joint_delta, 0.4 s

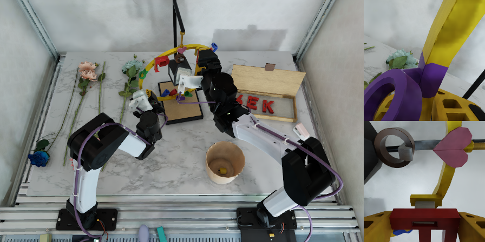R joints 36 89 60 31 19 -87, 439 -78 321, 97 25 4, -2 -7 100, 57. L joints -39 117 45 77 -52 -18, 431 119 144, 98 21 4, 19 -91 37, 12. Camera -158 -9 950, 50 -1 -87, -1 -100 1

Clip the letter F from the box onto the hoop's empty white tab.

R496511511501491500459 L500499499498504499488
